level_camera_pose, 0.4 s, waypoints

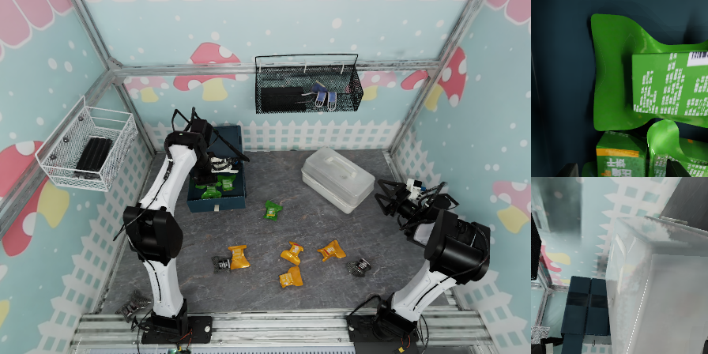R 414 740 534, -58 9 81, 21 98 4, 90. L -189 688 552, 6 96 29, 12 28 -95, 50. Camera 883, 0 78 63, 100 0 0
R604685384442509581521598504090 L453672388506596529512528405050

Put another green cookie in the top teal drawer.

L453661386507594533512532406051
